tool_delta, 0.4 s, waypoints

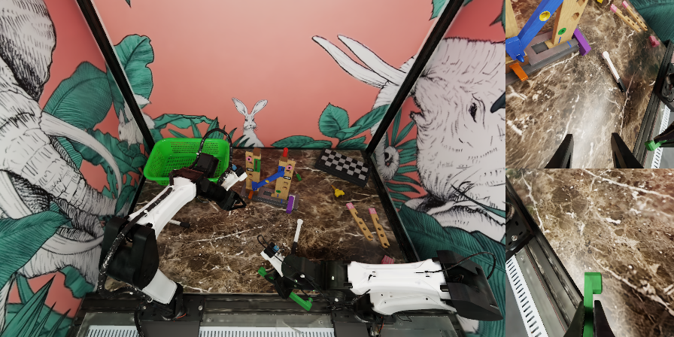R 59 785 201, -65 72 23, 59 30 75, 8. L -39 696 422, 71 70 7, 51 -45 -73, 36. Camera 879, 1 77 64, 100 -1 0

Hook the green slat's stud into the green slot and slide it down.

R533615507491487524492 L514552494514498548499
